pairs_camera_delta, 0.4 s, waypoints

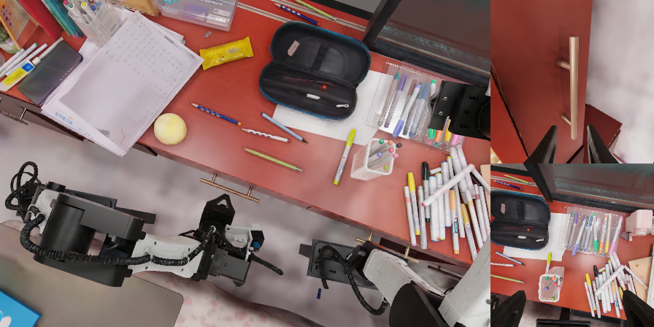R 338 -86 588, 6 -28 96, 98 17 -1, 94. L -51 95 917, 22 -54 81, -26 77 58, 30. Camera 1027, 0 -17 -99

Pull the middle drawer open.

L: position x=+14 y=-28 z=+44 rotation rx=-0.9 ry=+0.8 rz=+1.1 grip=+1
